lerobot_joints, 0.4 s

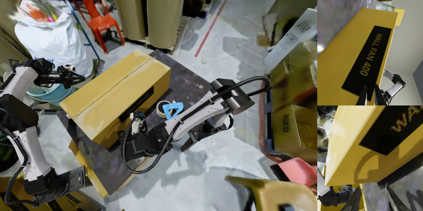R joints 93 100 65 -10 46 92, 95 45 161, 68 53 -50, 2 -70 -72, 37. L joints -6 144 135 -78 73 -13, 471 186 186, -8 -95 -30, 14 -31 94, 10. Camera -109 -49 700, 46 -17 -87, -35 -94 0
{"right_j1.pos": 93.0, "right_j2.pos": 100.4, "right_j3.pos": 64.8, "right_j4.pos": -10.3, "right_j5.pos": 45.8, "right_j6.pos": 92.1, "right_grip.pos": 41, "left_j1.pos": -6.3, "left_j2.pos": 143.7, "left_j3.pos": 134.7, "left_j4.pos": -77.8, "left_j5.pos": 73.3, "left_j6.pos": -13.0, "left_grip.pos": 11}

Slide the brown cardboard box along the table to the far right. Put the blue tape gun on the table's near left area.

{"right_j1.pos": 87.7, "right_j2.pos": 86.4, "right_j3.pos": 57.9, "right_j4.pos": -38.1, "right_j5.pos": 28.9, "right_j6.pos": 88.2, "right_grip.pos": 62, "left_j1.pos": 7.2, "left_j2.pos": 109.9, "left_j3.pos": 98.5, "left_j4.pos": -72.8, "left_j5.pos": 68.7, "left_j6.pos": 12.0, "left_grip.pos": 34}
